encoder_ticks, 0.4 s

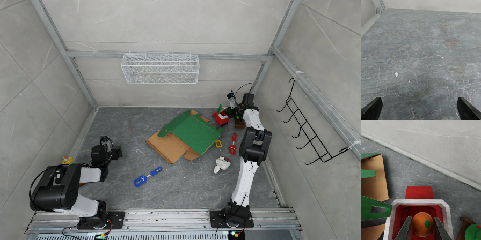R joints -15 133 116 -32 -30 -31, 598 -373 125, 67 34 -66, 46 -89 2, 25. L joints 4 87 18 41 -3 -1, 361 339 56, 88 11 -47, 13 -99 0, 94. Camera -124 -42 876, 65 -2 -76, -1 -100 2
1881,3559,3369,1682,1707,1694,25,2096,3035,2248,2518,2015,2035,94

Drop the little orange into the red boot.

1881,3570,3354,1692,1715,1696,20,2096,3035,2248,2518,2015,2035,94
